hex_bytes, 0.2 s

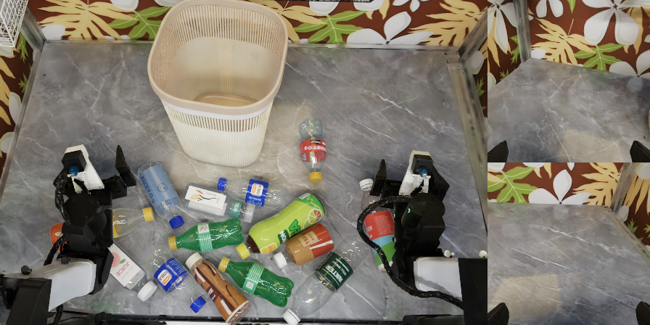R 352 817 364, 20 27 94, 98 -9 -18, 95. L -295 775 369, -19 14 97, 98 -7 20, 95. Camera 912, 1 91 42, 100 -1 0

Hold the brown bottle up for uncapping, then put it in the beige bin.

8008008008008008000007897F47D983D7718B63F2
